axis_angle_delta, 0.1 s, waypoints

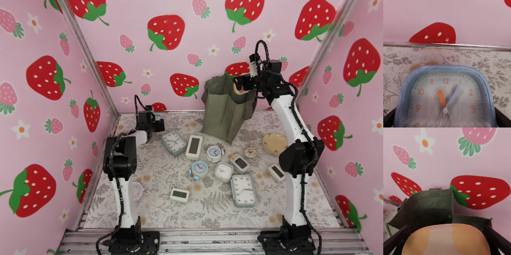R 618 -183 363, 88 35 -34, 36 -93 -3, 95. L 590 288 81, 82 -6 -57, -2 -100 8, 90. Camera -135 56 886, 65 2 -76, 0 -100 -2

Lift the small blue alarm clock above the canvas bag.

right position: 1.5 -0.4 0.8; rotation: -0.14 -0.97 -0.21 4.9; gripper: 5.5
left position: -0.6 -4.3 5.9; rotation: -0.12 -0.86 -0.50 9.9; gripper: 5.0
